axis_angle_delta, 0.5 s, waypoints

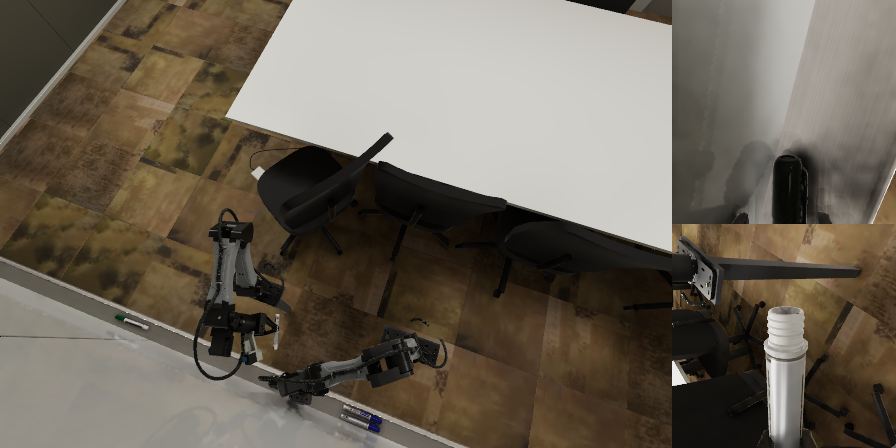R 112 -153 180, -15 70 -70, 29 -64 -71, 13. L 288 -18 33, 48 -18 -86, -87 -24 -43, 32. Camera 92 55 1305, -33 -12 -94, -34 94 0

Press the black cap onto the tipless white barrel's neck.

right rotation: -0.76 -0.59 -0.29 0.1; gripper: 0.0
left position: 0.0 -0.5 -1.1; rotation: -0.41 0.07 -0.91 1.8; gripper: 3.1
